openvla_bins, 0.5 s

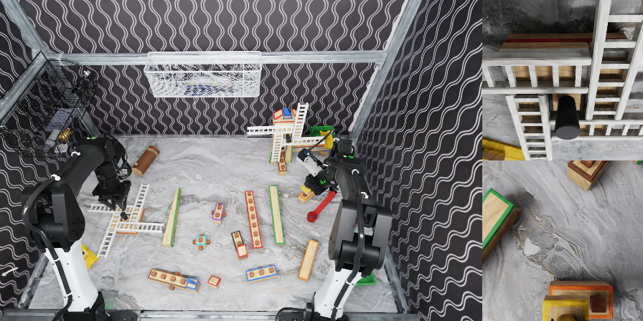R 240 80 955, -30 24 92, 78 -49 38, 18. L -412 155 915, 1 80 60, 100 3 -5, 33. Camera 914, -1 -62 -79

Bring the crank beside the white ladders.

129 134 134 128 128 128 0 128 128 128 128 128 128 89
